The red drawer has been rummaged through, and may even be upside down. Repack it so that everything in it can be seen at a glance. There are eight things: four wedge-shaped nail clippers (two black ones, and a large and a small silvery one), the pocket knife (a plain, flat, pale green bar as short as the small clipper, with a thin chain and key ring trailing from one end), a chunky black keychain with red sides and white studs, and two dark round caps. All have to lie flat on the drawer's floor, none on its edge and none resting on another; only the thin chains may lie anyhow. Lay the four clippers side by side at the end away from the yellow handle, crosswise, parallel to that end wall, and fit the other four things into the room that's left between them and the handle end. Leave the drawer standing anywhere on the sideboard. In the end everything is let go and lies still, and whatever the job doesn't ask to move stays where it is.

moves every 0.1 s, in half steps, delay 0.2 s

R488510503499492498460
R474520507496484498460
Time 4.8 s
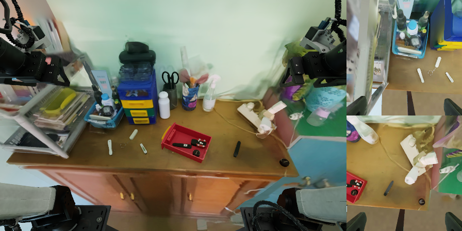C546 R587564341496590543600504501094 L412561343502588548600499499094

R447542509493468497460
R424556510490454495476
R398580514486440492486
R384592518484432489500
R380602518481428484500
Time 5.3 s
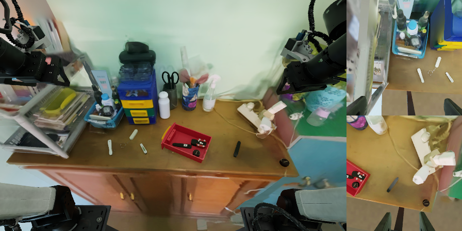C546 R578572342490593536599504516032 L412561343502588548600499499094

R381604517482428478500
R383600512486426478500
R383598505486426478500
R382594503488426477500
R382594503487426475500
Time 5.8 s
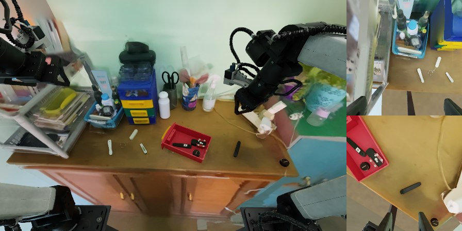C546 R552593342486598514579502561032 L412561343502588548600499499094

R382594503490426476500
R382588507493428478500
R410576514500444486500
R436570514505460492500
R476550503501478494500
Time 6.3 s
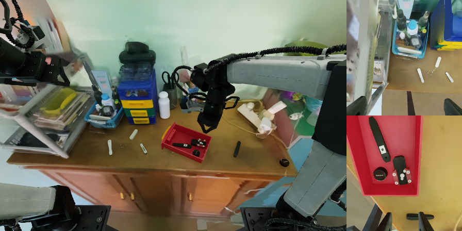C546 R528615341498600498542503590032 L412561343502588548600499499094

R499540494496488493500
R508528486493492493500
R508520486493494493500
R506514487496494493500
R506512487496494493500
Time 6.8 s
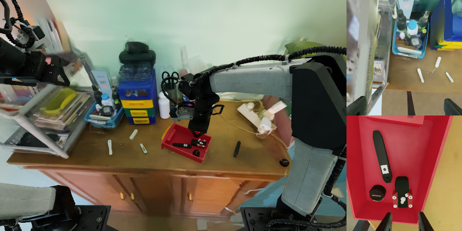C546 R522622342499600499532501595031 L412561343502588548600499499094

R506512487494494494500
R505510485494496494500
R505510485494496494500
R506510487494496494500
R505510485493496493500
R507510484493496493500
R505510485493496493500
R505510485494496494500
R505510485494496494500
R505510485494496494500
R505510485493496493500
R507510484493496493500
R508510486494496494500
R506506487494496494500
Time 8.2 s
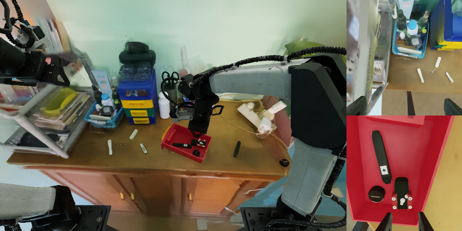C546 R522623343500600499532501595032 L412561343502588548600499499094

R508506486494496494500
R506506487494496494500
R507506489494496494500
R498520497498498497500
R489534505502500499500
R484556505
R486570504
R493568497
R500558493498502497500
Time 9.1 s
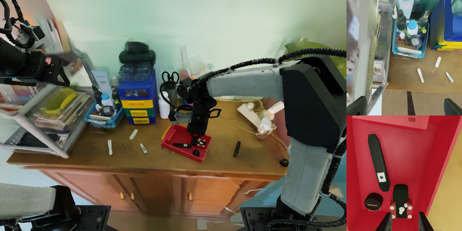C546 R521628343499600500531500595031 L412561343502588548600499499094

R504538491497502495500
R504526491495502496500
R505522490495500496500
R504520491497498495500
R505520490
R505520490
R505520490
R505520490
R505520490
R504518491
R504518491
R505518490
R505518490
R504518491
R505518490
R505518490
R505518490
R505518490
R504518491
R505518490
R504518491
R504518491
R504512491
R505506490
R505510490
R505514490
R504516491
R505518490
R504518491
R504518491
R505518490
R505518490
R505518490
R505518490
R505518490
R505518490
R505518490
R505518490
R505518490
R504518491
R505518490
R505500490495500496507
R505482490495500496507
R505462490
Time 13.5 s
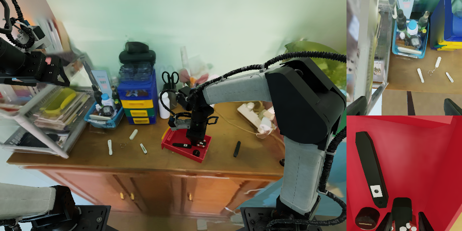C546 R521635343501600499530501595033 L412561343502588548600499499094

R505444490
R504434491
R503428493
R505438490
R505448490
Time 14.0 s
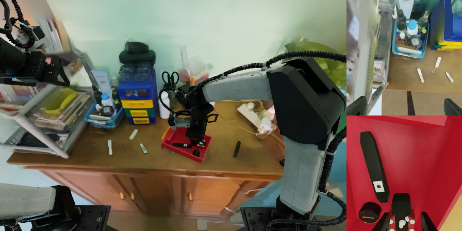C546 R521632342502600498530501595038 L412561343502588548600499499094

R505462490
R505472492
R503478493
R503486493
R503490493
